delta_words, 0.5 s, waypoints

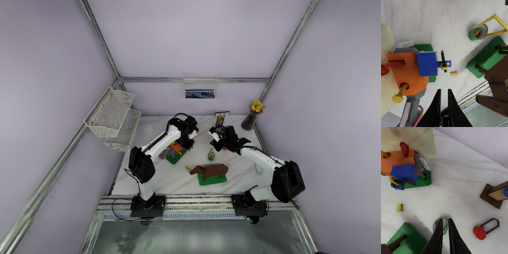R 158 734 464, -50 73 48, 70 1 71, 8. L -16 705 416, 12 99 10, 76 -3 -65, 13. Camera 892, 1 77 63, 100 -1 0

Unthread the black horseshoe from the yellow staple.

R close 1 L right 4 down 19 away 6 ccw 1 tipleft 1 close 1
